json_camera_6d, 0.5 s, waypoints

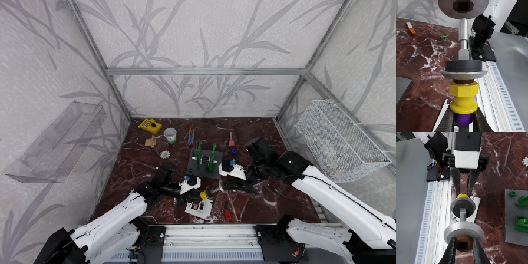R 110 203 548, -73 52 45, -1 -66 75, 21. L 7 274 608, 92 33 22, -4 62 -78, 22. Camera 800, 0 -64 -77
{"right": {"position": [0.110, 0.203, 0.548], "rotation": [-0.686, -0.544, -0.483, -0.008, -0.658, 0.753], "gripper": 0.021}, "left": {"position": [0.007, 0.274, 0.608], "rotation": [0.392, -0.710, -0.585, -0.036, 0.623, -0.781], "gripper": 0.022}}

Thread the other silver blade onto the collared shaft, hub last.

{"right": {"position": [0.098, 0.215, 0.558], "rotation": [-0.657, -0.566, -0.498, -0.009, -0.655, 0.756], "gripper": 0.010}, "left": {"position": [0.008, 0.273, 0.608], "rotation": [0.391, -0.711, -0.584, -0.031, 0.624, -0.781], "gripper": 0.011}}
